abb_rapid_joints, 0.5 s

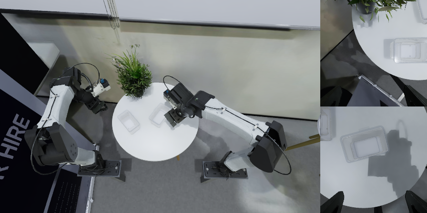R joints 48 83 69 -54 3 6, 230 -67 158, 29 25 -92, 66 -75 1, 91. L joints 12 83 70 -66 21 58, 290 306 161, 25 -32 -91, -75 -66 2, 90. Camera -132 -14 886, 48 3 -87, 2 -100 -2
T_ROB_R: MoveAbsJ [47.9,83.4,69.4,-53.5,2.6,5.8], vmax, fine, tool0;
T_ROB_R: g_MoveTo 91.3;
T_ROB_L: MoveAbsJ [11.6,82.8,70.0,-66.0,21.4,58.0], vmax, fine, tool0;
T_ROB_L: g_MoveTo 89.9;

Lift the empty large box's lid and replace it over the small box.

Stop;
